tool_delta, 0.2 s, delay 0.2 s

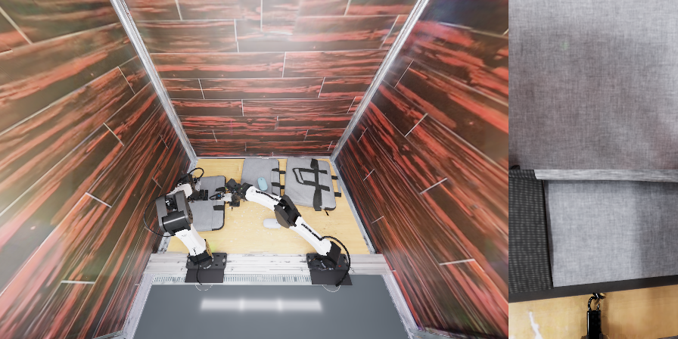R -168 886 446, -47 87 13, -3 -16 99, 8. L -370 867 470, -3 95 31, 100 0 8, 89. Camera 907, -1 78 63, 100 1 0

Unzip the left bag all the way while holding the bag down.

R495512500495501498492 L472505510499490499501
